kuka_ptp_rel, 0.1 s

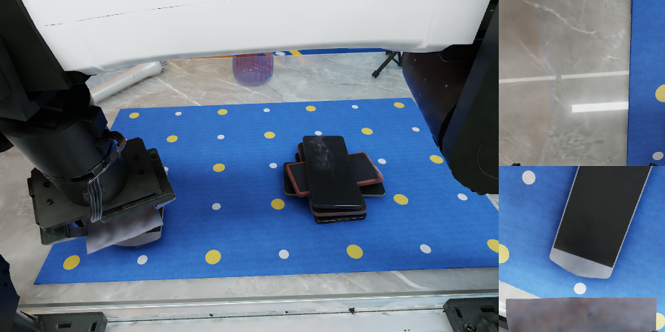R joints 82 135 130 -75 14 56, 112 180 107, 26 13 -96, 42 -91 -1, 78. L joints 14 91 69 -65 2 18, 285 372 107, 8 -1 -100, -7 -100 0, 77. Camera -108 26 392, 72 0 -70, -3 -100 -3

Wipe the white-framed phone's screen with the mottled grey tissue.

R: PTP_REL {A1 -0.65, A2 -4.00, A3 -6.65, A4 2.79, A5 -0.16, A6 -1.34}
R: GRIP(66.8)
L: GRIP(75.9)
